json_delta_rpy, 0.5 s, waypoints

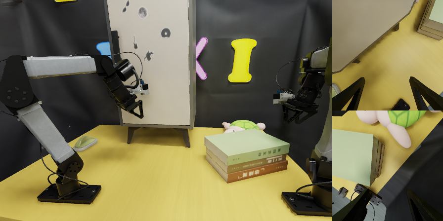R 252 -450 176, 8 25 -96, 49 -85 -18, 79. L 229 209 232, 34 -35 -87, -74 -67 -2, 92. Camera -411 -2 414, 96 12 -26, 11 -99 -5

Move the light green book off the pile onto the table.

{"right": {"position": {"x": -58.7, "y": 39.4, "z": -18.8}, "rotation": {"roll": 7.5, "pitch": -18.5, "yaw": 28.8}, "grip": 0.92}, "left": {"position": {"x": 0.7, "y": -182.3, "z": -55.6}, "rotation": {"roll": -0.3, "pitch": 0.5, "yaw": -32.8}}}
